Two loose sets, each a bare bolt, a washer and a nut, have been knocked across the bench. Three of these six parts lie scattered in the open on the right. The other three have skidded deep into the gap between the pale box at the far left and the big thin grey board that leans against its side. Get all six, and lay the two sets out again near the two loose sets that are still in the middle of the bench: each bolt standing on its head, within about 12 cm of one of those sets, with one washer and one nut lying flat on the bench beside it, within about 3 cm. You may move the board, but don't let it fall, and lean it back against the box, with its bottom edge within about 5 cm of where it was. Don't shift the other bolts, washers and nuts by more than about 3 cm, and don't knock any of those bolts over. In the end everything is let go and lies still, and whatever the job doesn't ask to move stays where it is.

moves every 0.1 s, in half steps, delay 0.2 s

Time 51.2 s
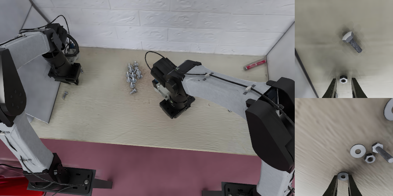C565 R515676314499600499578501563019 L418676346499600498599500485026

R506500500
hold
hold
hold
R494478508506500503517 L499504499500500500495
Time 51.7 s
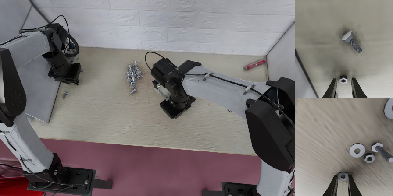C565 R516676314500600499577501563019 L418676346499600498599500485026

R487456518510500507517 L500510497500500500495
R487424518510502507510 L499508496500500500492
R487390518510502507500 L499506496500500500492
R505376531514510512500 L499506496497500500492
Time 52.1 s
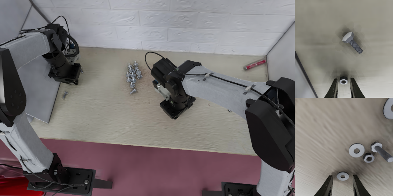C565 R516676314501600498577500563035 L418676346499600499599500485021

R526378542517520514500 L499506493497500500493
R575402547512536513500 L500482506503502500495
R612422553508550511500 L501458516508502500495
R636442549505558511500 L504428516508502500495
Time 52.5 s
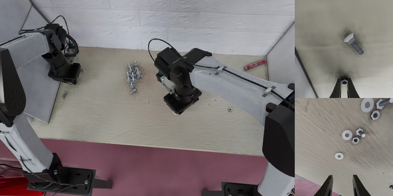C565 R521664315501600498580500560035 L418676347500600500599500486011

R645458538504560510500 L507396519510502502495
R647478528500560508500 L539388515516514502506
R644492526498560510500 L572394506520524500500
R621506519498552510500 L618408484518538502500
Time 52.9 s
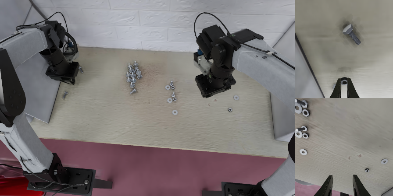C565 R545657324500600501594500533035 L418671345500600495599500485011

R599514513500542508500 L648420469516548502500
R558532511501526507500 L657432455513552502500
R532548508501516504500 L650444448511550503500
R514560500497508503500 L617456457510538502500
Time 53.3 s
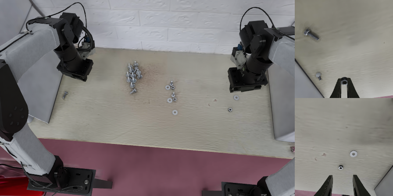C565 R568660328499600500600501506035 L437661341500600499593500463011

R513564496494504500500 L591464468510526502500
R507542496 L590464469511526500500
R503518497 L604466467511530500500
R503504503 L637470458513540499500
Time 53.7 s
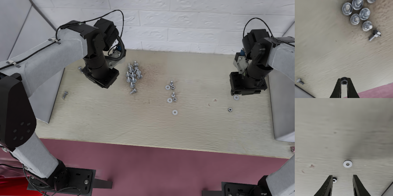C565 R571670328499600499600501502035 L457659332499600499582500442011

R501500504 L654480455513544499500
R503500503 L651498452510544502500
R503500503 L642508452508542503500
R503500503 L601524470506530503500
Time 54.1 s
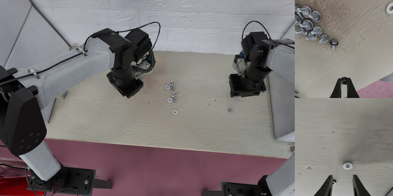C565 R571671328499600499600501502035 L479658323500600502565501424011

R503500503 L567536486504520502500
R503500503 L534546501503510500500
L517548506500506500500
L506532500
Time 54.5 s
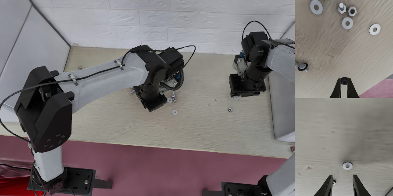C565 R571671328499600499600501502035 L494665317498600501551502414011

L500518494
L502502496
L503496497
L503496497
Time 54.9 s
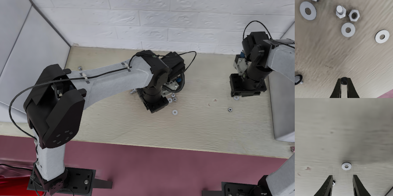C565 R572671328499600499600501502035 L495670318498600501549502413011

L503496497
L503496497
L503496497
L504496499
L504496499
L504496499
L504496499
L504496499
R504514499 L506510497500502497500
R510526499500500497500 L507522496
R510530493 L503528492497502500500
R509530489 L499530490494502503500
R504520493 L500524492494502503500
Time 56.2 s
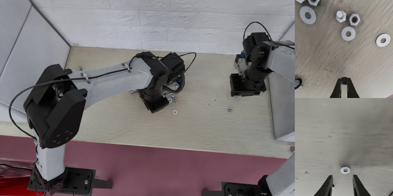C565 R572673329499600501600501501035 L496672319499600502549502413011

R503512494 L500518492
R503506494 L502510493
R502504496 L502508493
R502504496 L502506493
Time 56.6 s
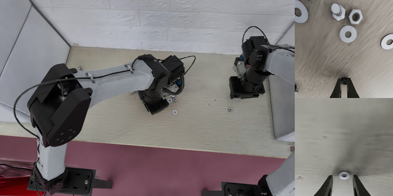C565 R573676328499600500600501501035 L496675318498600501549501413011

R503504497 L502506493
R503504497 L502506493
R502504496 L502506493
R503504497 L502506493
R503504497 L502506493
R502502496 L502506493
R502502496 L500504494
R502502496 L502502496
R502502496
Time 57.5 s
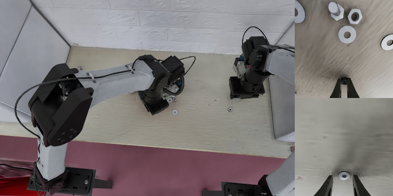C565 R573676328499600500600501501035 L496676318498600500549501413011

R502502496
R503502497
R503502497
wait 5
R503506497499500499495 L507476507503500494529
R502512496500500500495 L515454513509500489529
R500510497500500500492 L514420514509498489515
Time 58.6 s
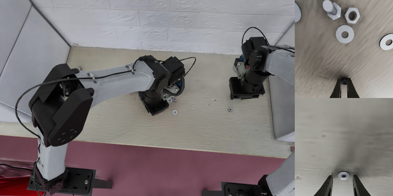C565 R573676328500600499600500501034 L496676317498600499548500412018

R500508497500500500492 L512386513507496490500
R500508494497500500492 L500378523516482490500
R500508494497500500492 L487388529524468488500
R500508494497500500492 L448412533530444496500
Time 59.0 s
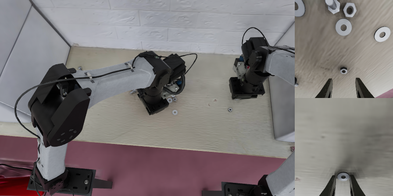C565 R573676328500600500600500502024 L495670317496600498549500413039

R500508494497500500492 L419430534531426503500
R500486506503500500492 L389446535532412511500
R500462517508500500495 L375454540535402513500
R497430517508498500506 L373456541539400512500
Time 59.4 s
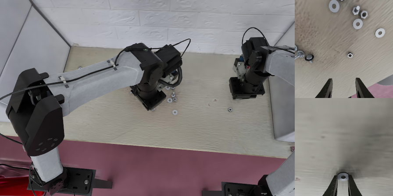C565 R573676328500600500600500502019 L490660318497600507567507426039

R495398521510498502500 L372456540544400511500
R465386528516490502500 L370458538546400511500
R436388526521482502500 L369460537548400512500
R389404509518470505500 L368466535549400511500
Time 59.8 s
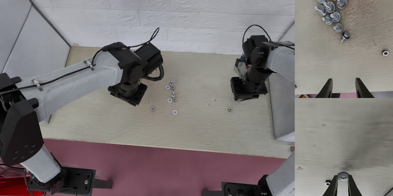C565 R573671326500600495600500502019 L472657322483597516591521464039

R356416494517462506500 L368470535552402511500
R345426488515460507500 L365472533555404511500
R346432487514464509500 L369474534561406511500
R374440493513474510500 L368476533563408511500
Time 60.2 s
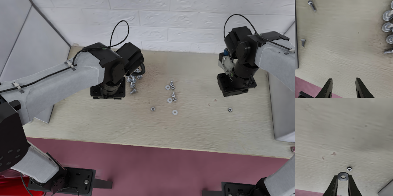C565 R557662324501600497598500522019 L454656325467592521594531514039

R400450497511482512500 L366478531565408513500
R398464492507480510500 L365482530566410514500
R381472486504476510500 L365484527568412516500
R349486476501466510500 L372484523565420515500
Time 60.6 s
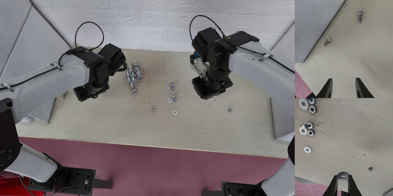C565 R538657321500600501592500540019 L435658329451584525576526560039

R335496470500462511500 L382484519560428517500
R344504470498466510500 L409504512545446515500
R362508475498470510500 L429526507531460512500
R410524490498480507500 L451546498515476510500
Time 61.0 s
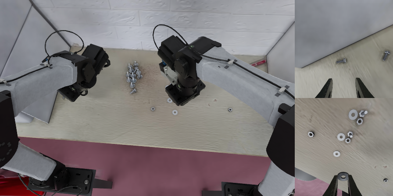C565 R516658317498600501581501559019 L419660333438574525546508589039

R448538500497488503500 L462552492504484507500
R474546511499494501500 L470528492501490507500
R486546514501496501500 L476506495504492507500
R491526508 L479492498506494506500
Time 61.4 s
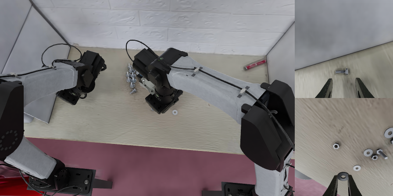C565 R504666314499600498574502568019 L414669333435572523536502593039

R497512497 L480490500506494506500
R499504496 L480488500506494506500
R496502498 L480488500506494506500
L480488500506494506500
